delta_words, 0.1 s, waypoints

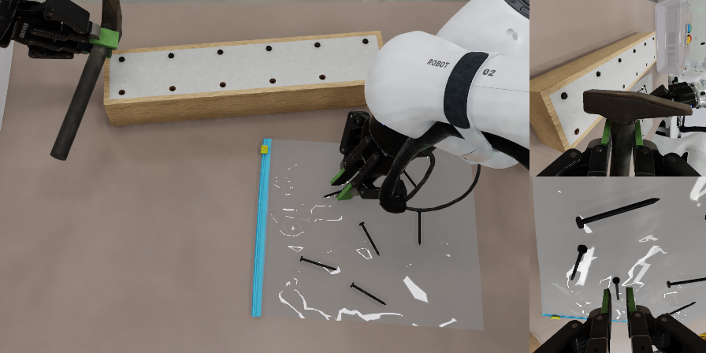R 110 831 402, -43 89 -16, 33 -1 -94, 17. L -205 718 553, 88 46 4, 47 -87 -14, 23. Camera 854, 0 89 45, 100 0 0

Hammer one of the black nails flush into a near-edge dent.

R left 1 down 4 away 1 tipaway 0 close 17 L right 0 tipaway 0 close 23
